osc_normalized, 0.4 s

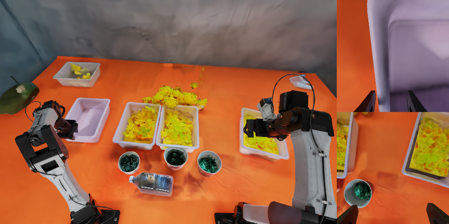R 282 -357 317, 48 1 -88, 1 -100 -1, 92. L 376 531 89, 17 -1 -98, 98 -2 17, 43. Camera -88 15 834, 66 -1 -75, 2 -100 3

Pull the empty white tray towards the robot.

[0.000, 0.000, 0.000, 0.000, 0.000, 0.000, -1.00, 0.000, 0.004, 0.004, 0.000, 0.000, 0.000, 0.08]
